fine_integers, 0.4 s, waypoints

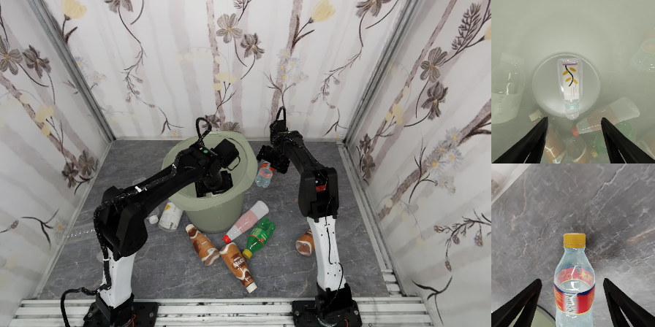R 546 -169 55, 30 18 -94, -36 -89 -29, 82. L 355 41 141, 24 -2 -97, 17 -98 7, 71. Camera -128 -40 869, 64 -3 -77, -1 -100 2
54588,-16894,5509,-28063,5935,-3818,8231,35507,4085,14069,30605,2817,3634,7061

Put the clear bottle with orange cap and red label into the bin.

54313,-16024,2725,-28050,5739,-3314,4186,36338,4822,22609,29499,-1641,6271,7138
